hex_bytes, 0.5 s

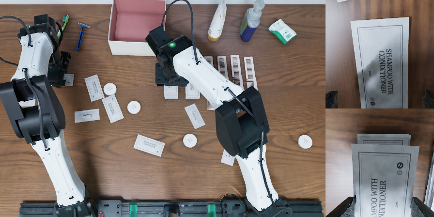R 35 834 382, 1 99 13, 100 -1 0, 46. L -343 858 407, -14 99 -3, 6 3 100, 69. Camera 891, 1 95 32, 100 -1 0

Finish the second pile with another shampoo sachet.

7E27F38EC8158107F08F58008037FE8077FF80A413
